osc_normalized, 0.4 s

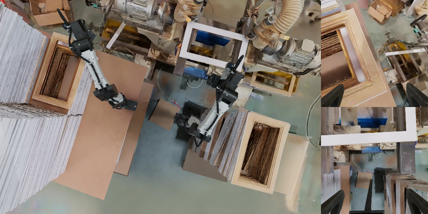R 282 -293 325, 47 -1 -88, -1 -100 1, 94. L 277 525 305, 22 53 -82, 92 -38 0, 94. Camera 5 10 1349, 3 -2 -100, 28 -96 3

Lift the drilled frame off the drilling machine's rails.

[0.000, 0.000, 0.000, 0.000, 0.000, 0.000, -1.00, -0.064, 0.310, -0.081, 0.046, -0.083, 0.390, -1.00]
